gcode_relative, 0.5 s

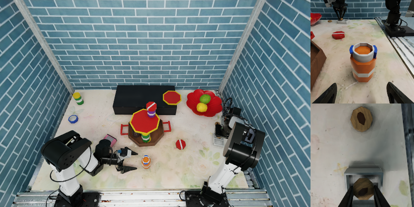R 332 -463 38, 23 -5 -97, -24 -97 -1, 29. L 174 42 53, -1 -96 -27, -100 0 1, 74. Camera -120 -52 890, 64 -2 -77, -1 -100 1

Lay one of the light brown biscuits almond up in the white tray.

T1 G91 G1 X0.0 Y-0.2 Z-12.3 A0.0 B0.0 C0.0 S27.2
T2 G91 G1 X0.0 Y0.0 Z0.0 A0.0 B0.0 C0.0 S73.7
